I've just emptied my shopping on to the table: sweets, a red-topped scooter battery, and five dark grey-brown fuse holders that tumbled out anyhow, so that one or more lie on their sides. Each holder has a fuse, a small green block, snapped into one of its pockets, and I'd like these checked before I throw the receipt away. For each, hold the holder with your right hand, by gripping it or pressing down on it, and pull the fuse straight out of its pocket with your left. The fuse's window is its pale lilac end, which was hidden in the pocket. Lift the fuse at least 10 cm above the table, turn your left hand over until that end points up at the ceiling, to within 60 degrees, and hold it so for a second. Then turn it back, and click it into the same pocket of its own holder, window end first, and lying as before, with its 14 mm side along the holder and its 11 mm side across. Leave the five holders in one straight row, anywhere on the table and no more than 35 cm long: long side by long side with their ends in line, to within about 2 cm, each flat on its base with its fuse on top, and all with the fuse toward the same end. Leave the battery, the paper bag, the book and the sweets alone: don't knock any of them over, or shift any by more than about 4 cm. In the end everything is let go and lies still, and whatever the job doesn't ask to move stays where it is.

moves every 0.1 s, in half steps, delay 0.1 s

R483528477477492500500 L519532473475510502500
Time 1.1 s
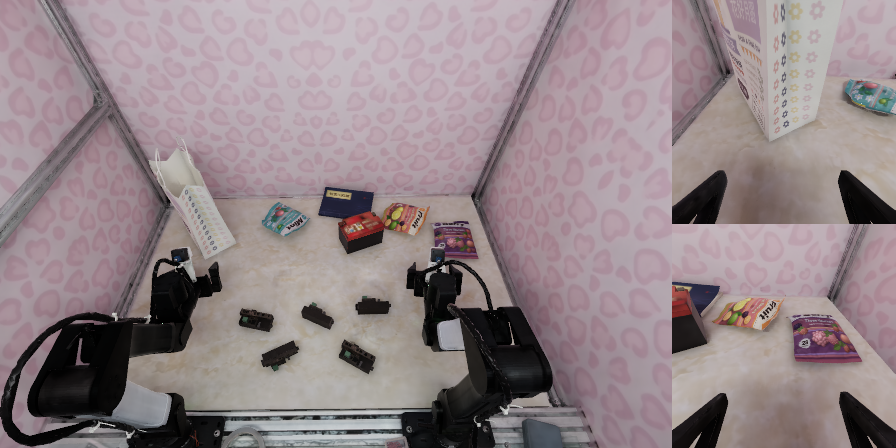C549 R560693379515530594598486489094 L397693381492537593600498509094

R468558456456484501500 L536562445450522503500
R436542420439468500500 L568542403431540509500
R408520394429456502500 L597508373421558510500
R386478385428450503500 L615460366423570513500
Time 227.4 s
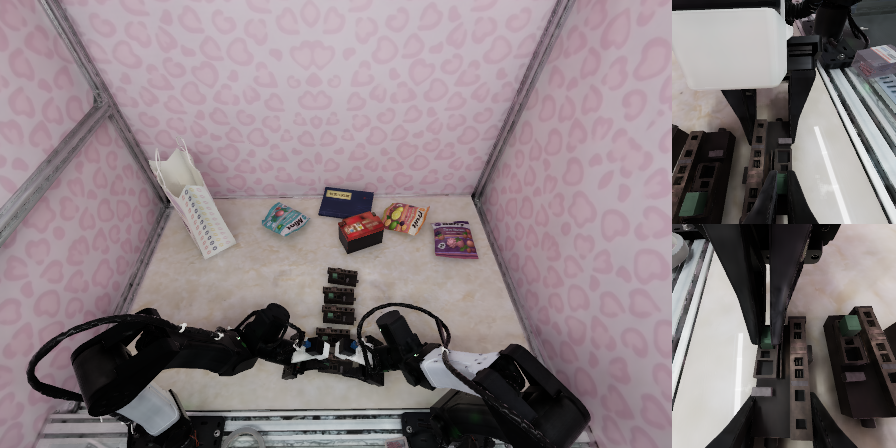C549 R501711315421561504504499600041 L493708316584554489485502401010

R536548474483506477490 L478540488488496517491
R536548474483506477490 L478540488488496517491
R536548474483506477490 L478540488488496517491
R536548474483506477490 L478540488488496517491
R536548474483506477490 L478540488488496517491
R536548474483506477490 L478540488488496517491
R536548474483506477490 L478540488488496517491
R536548474483506477490 L478540488488496517491
R536548474483506477490 L485526493493498510491
R536548474483506477490 L493514496497498506491
R536548474483506477490 L500498500500500500491
R536548474483506477490 L507482504503502494491
R536548474483506477490 L508470506504502493491
R536548474483506477490 L513460507506502489491
R536548474483506477490 L513450507506502489491
R536548474483506477490 L514442509507502487491
R536548474483506477490 L500438500502506493491
R539548474483506477490 L487438490499508499491
R537548472482506476490 L465428495504510496491
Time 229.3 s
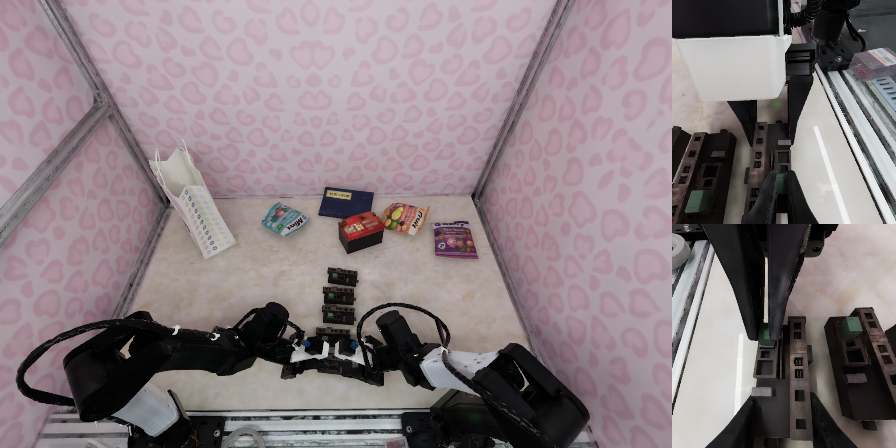C549 R501711315421561504504499600041 L490704316582555488485501401010

R537548472482506476490 L449420502510514490491
R537548472483506477490 L459408526543518475491
R537548472483506477490 L475402541573524463491
R537548472483506477490 L504396544603530453491
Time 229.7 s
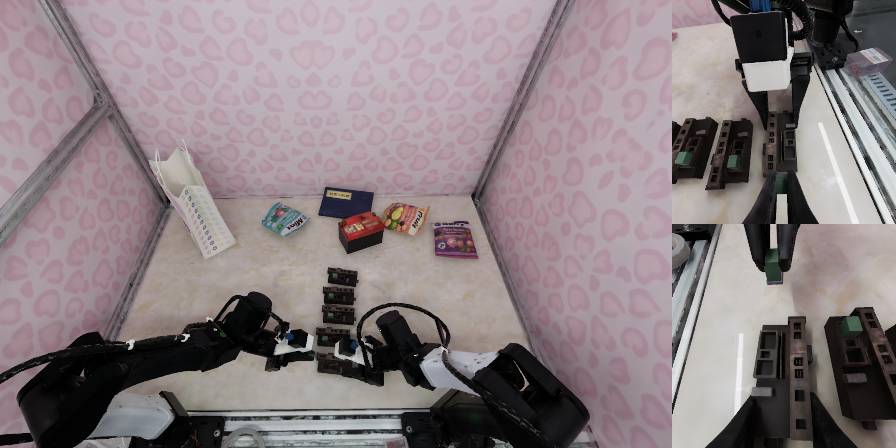C549 R501711315421561504504499600041 L483696321585553494484515402010

R537548472483506477490 L521394541624534450491
R537548472482506476490 L528384532637534448491
R537548472482506476490 L528366532645532446491
R537548472483506477490 L519358523651526446491
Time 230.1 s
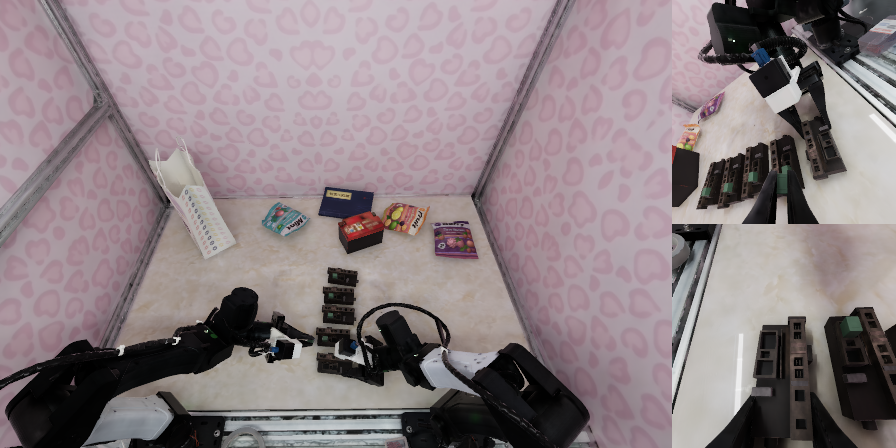C549 R501711315421561504504498600041 L484688325593537506478565427010

R537548472483506477490 L511350514654522446491
R537548472482506476490 L501350499655516450491
R537548472483506477490 L493348490655512450491
R537548472482506476490 L482350479656506451491
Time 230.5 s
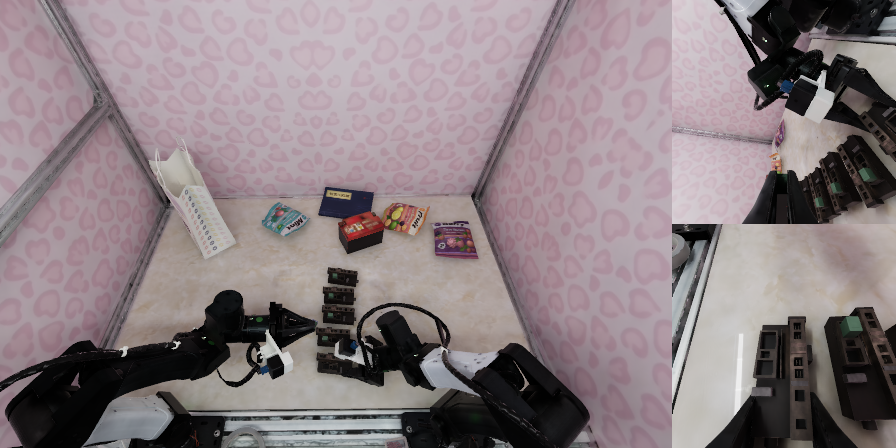C549 R501711315421561504504498600041 L485674327598512514490598486010

R537548472482506476490 L475352469653500451491
R537548472483506477490 L471370461638496458491
R537548472483506477490 L468386458622494462491
R537548472482506476490 L474416467587496472491
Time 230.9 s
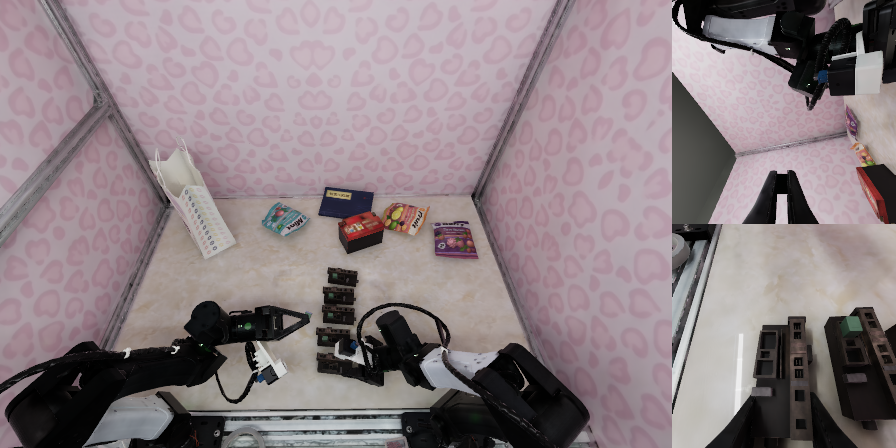C549 R501711315421561504504499600041 L482660323598485513507586550010

R537548472483506477490 L481438477555498480491
R537548472483506477490 L488454484533500485491
R537548472482506476490 L490466487520502489491
R537548472482506476490 L493472490516502490491
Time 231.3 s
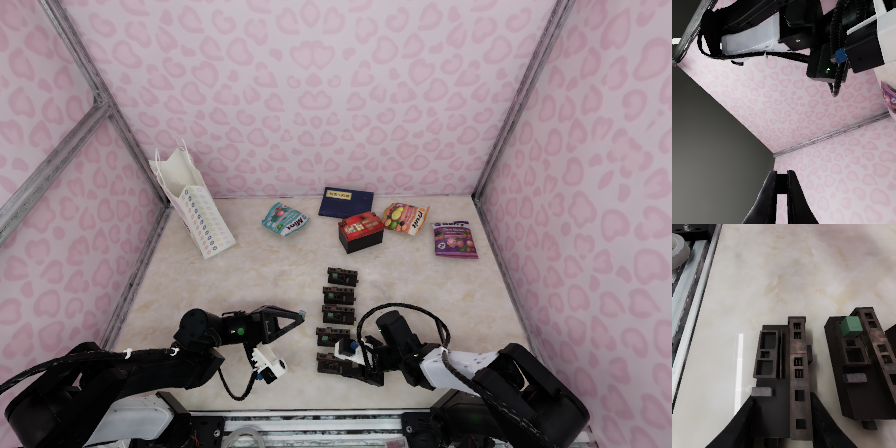C549 R501711315421561504504499600041 L480656322597479511510577562010

R537548472483506477490 L493474490511502492491
R537548472483506477490 L494476491510502493491
R537548472482506476490 L494478491509502494491
R537548472482506476490 L494482494506500494491
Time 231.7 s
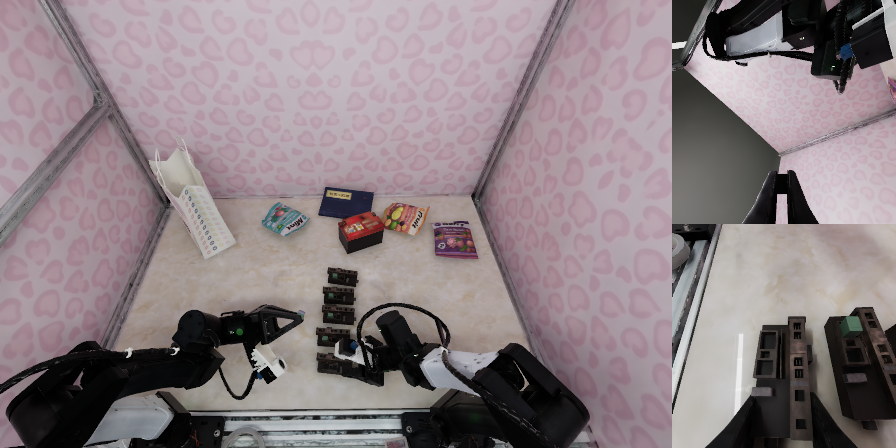C549 R501711315421561504504499600041 L480655321597477510512575565010

R537548472483506477490 L496486496504500496491
R537548472483506477490 L499492499
R537548472483506477490
R537548472483506477490
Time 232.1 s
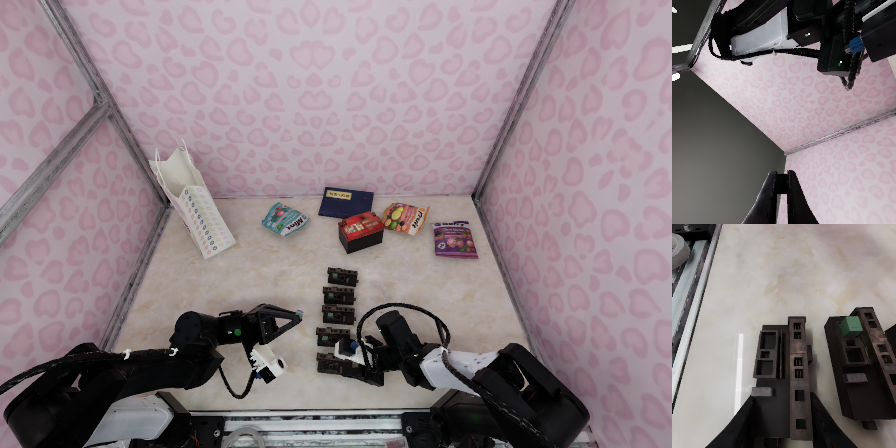C549 R501711315421561504504499600041 L480653320596475509513574567010

R537548472483506477490
R537548472482506476490
R537548472483506477490
R537548472482506476490
R537548472482506476490
R537548472483506477490 L504514504477504505491
R537548472483506477490 L508530509457508511491
R537548472483506477490 L513558513421512519491
R537548472482506476490 L517582517391516525491
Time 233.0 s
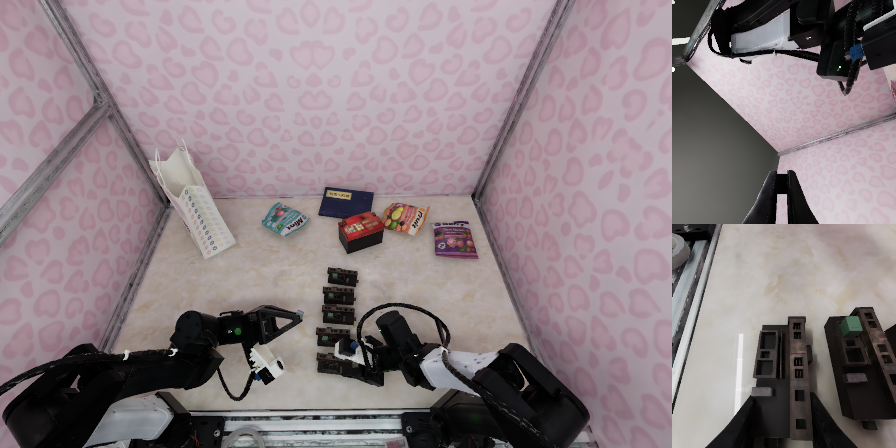C549 R501711315421561504504499600041 L480656321597479510512583554010

R537548472483506477490 L515598513371516528491
R537548472483506477490 L515604507361514529491
R537548472482506476490 L510608502357510530491
R537548472482506476490 L507612496352506532491
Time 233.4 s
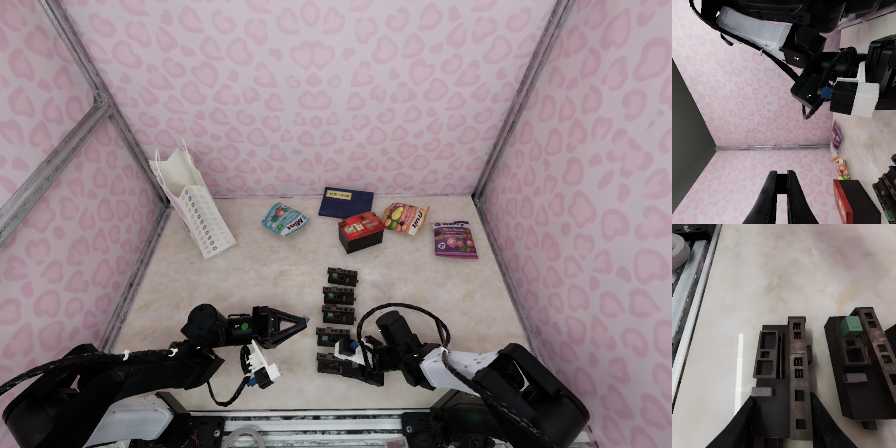C549 R501711315421561504504499600041 L482669323599501512501599488010

R537548472483506477490 L503610489352502532491
R537548472483506477490 L499608482354498533491
R537548472483506477490 L496596482361492529491
R537548472482506476490 L496586482367488526491
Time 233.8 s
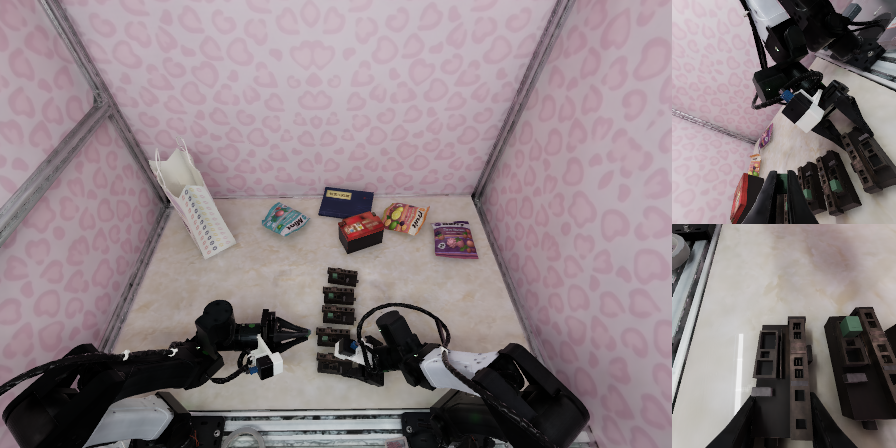C549 R501711315421561504504499600041 L481683322597521507491568428010

R537548472483504477490 L520572483388486520491
R537548472483506477490 L547566485406486516491
R537548472483506477490 L565564484439492509491
R537548472482504476490 L572552491469494502491
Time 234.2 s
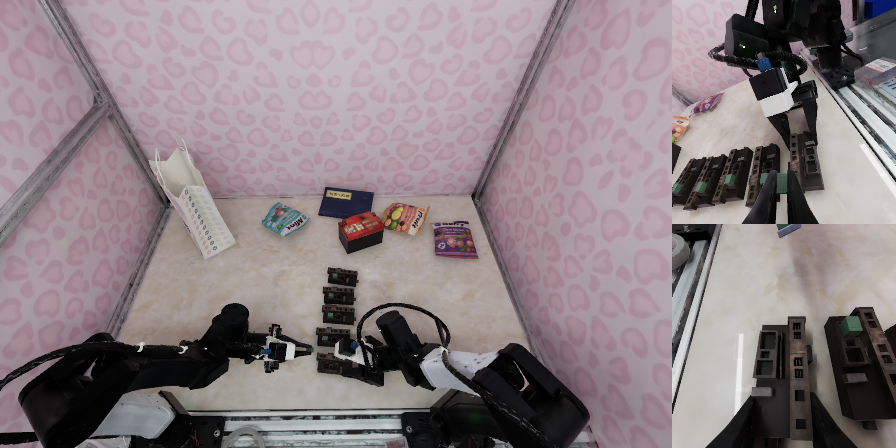C549 R501711315421561504504499600041 L486698318594535498489526404010

R537548472482506476490 L557536501489496497491
R537548472483506477490 L541520505502500493491
R537548472483504477490 L525502509507500493491
R537548472483506477490 L520500506509502494491
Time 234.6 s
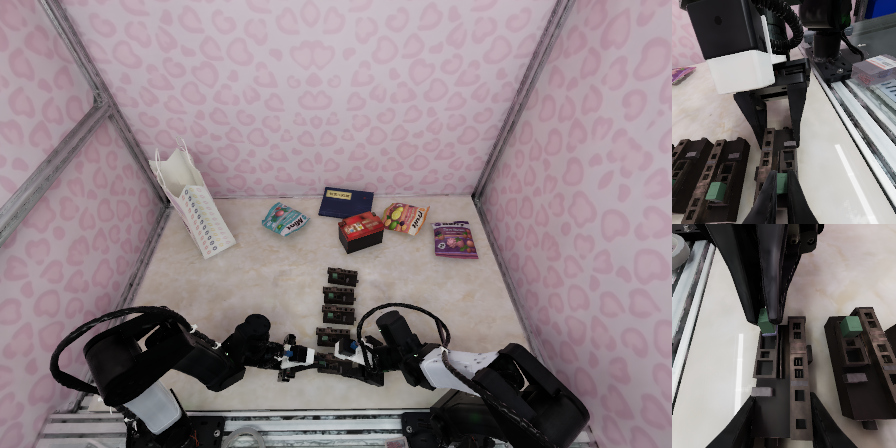C549 R501711315421561504504499600041 L490705317593537497490519402010

R536548471483504477490 L517494503509504494491
R537548472482504476490 L516494502506504494491
R537548472483506477490 L513494502506504494491
R536548471483504477490 L513492502507504496491
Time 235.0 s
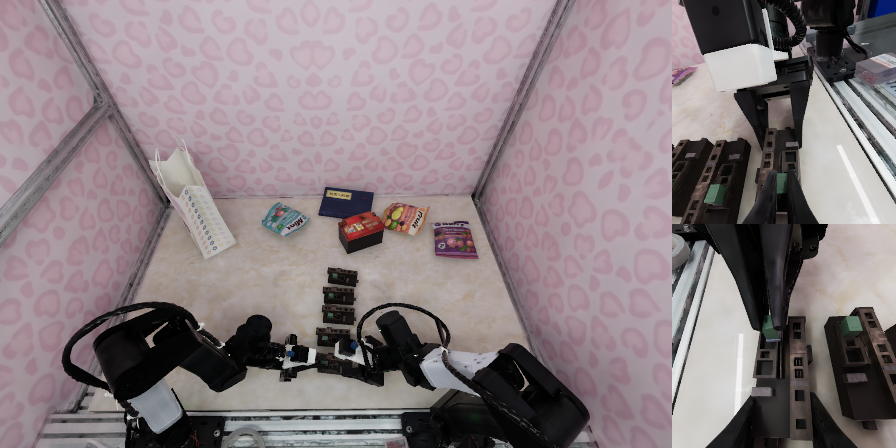C549 R501711315421561504504499600041 L491705317593536498490520402010

R537548472483506477490 L511494500507504496491
R537548472483506477490 L511494500506504497491
R537548472483504477490 L508494500506504497491
R537548472482504476490 L506496500
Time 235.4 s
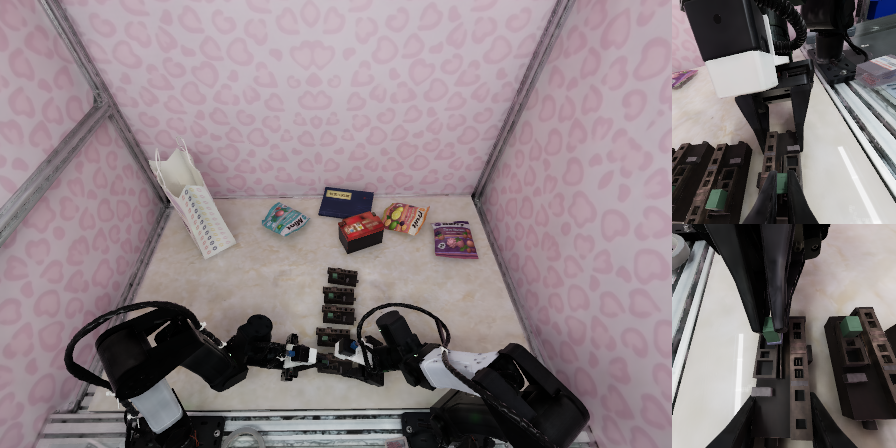C549 R501711315421561504504499600041 L492704317594535497489521403010

R537548472482504476490
R537548472483506477490
R536546474483504477490
R537548472483504477490
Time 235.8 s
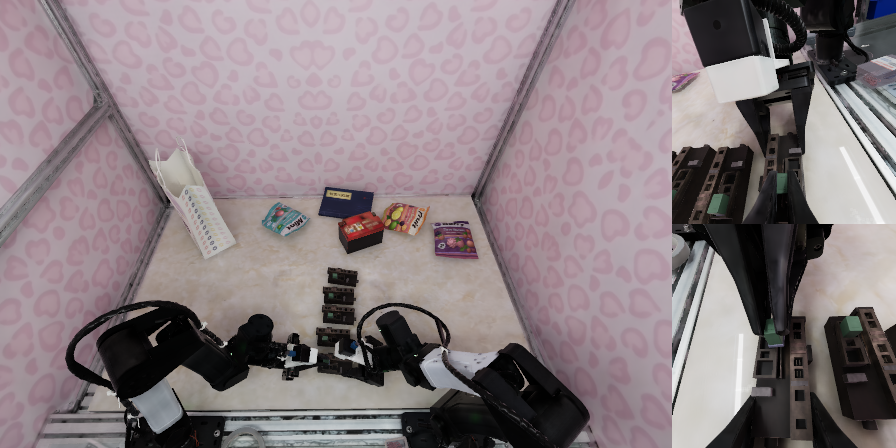C549 R501711315421561504504499600041 L492704317594535497489522403010

R537548472483504477490
R537548472483506477490 L501504496
R537548472482504476490 L504510493500500497491
R537548472483504477490 L499516490499500501491
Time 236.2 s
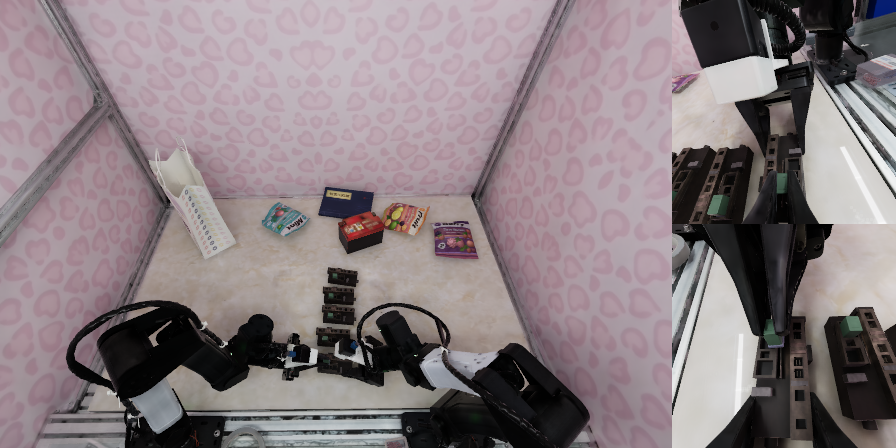C549 R501711315421561504504499600041 L493705317594535496488523403010

R536548471483504477490 L490518490497498503491
R537548472483504477490 L479520490494498506491
R537548472483504477490 L469528485490498510491
R537548472483504477490 L464538480483498517491
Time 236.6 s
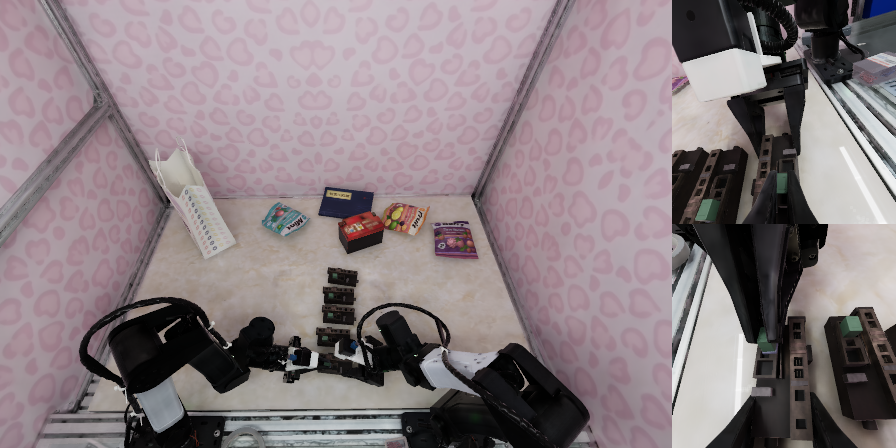C549 R501711315421561504504499600041 L492706316594534496487523404010

R537548472483506477490 L459546473478498524491
R537548472483506477490 L458550471473498532491
R537548472483506477490 L454556470467498538491
R537548472482506476490 L457558470464498543491
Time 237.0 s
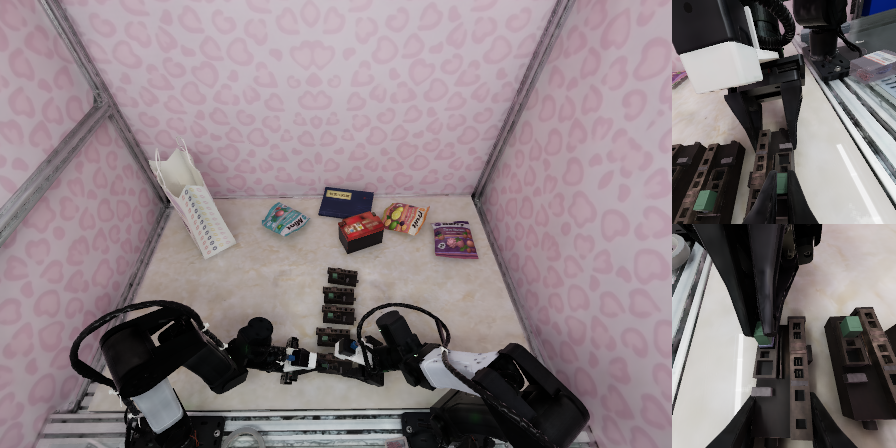C549 R501711315421561504504499600041 L491706315592538495487520403010

R537548472483506474490 L457562470461498546491
R539548474483506474490 L457562470460496547491
R537548475483506474490 L457562472460496547491
R539548477485506476490 L459562475464494546491
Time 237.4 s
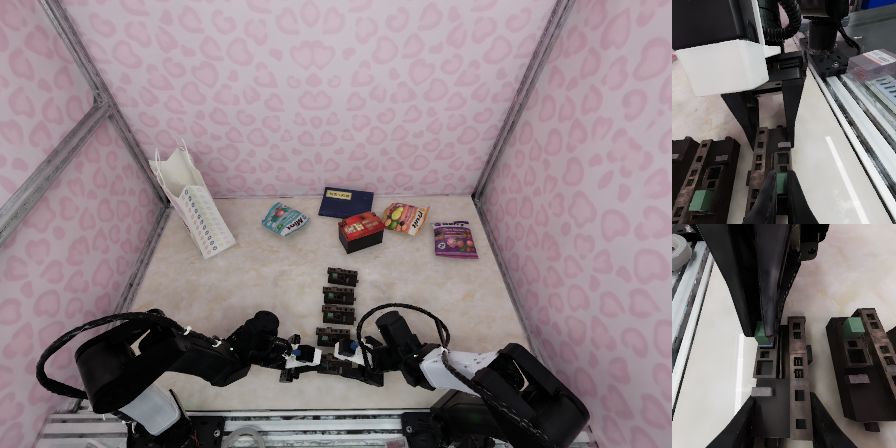C549 R501711315421561504504499600041 L492706315588547491485510402010

R537546475485506476490 L461562480467492543491
R537548475485506476490 L465562484473492538491
R537548475483506474490 L468562490478490535491
R537548475483506474490 L463570485478490535491
